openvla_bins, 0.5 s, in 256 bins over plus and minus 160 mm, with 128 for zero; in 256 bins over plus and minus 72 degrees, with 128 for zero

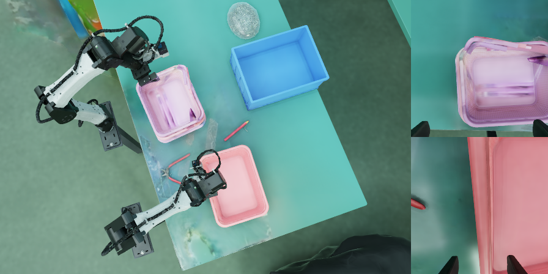R 4 205 1258, 18 11 98, 95 -28 -14, 44. L -189 -247 1130, 42 0 91, 36 92 -17, 94. Camera 1362, 0 -19 -98

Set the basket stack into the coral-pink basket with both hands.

87 58 123 150 124 186 191 109 115 186 112 124 126 255
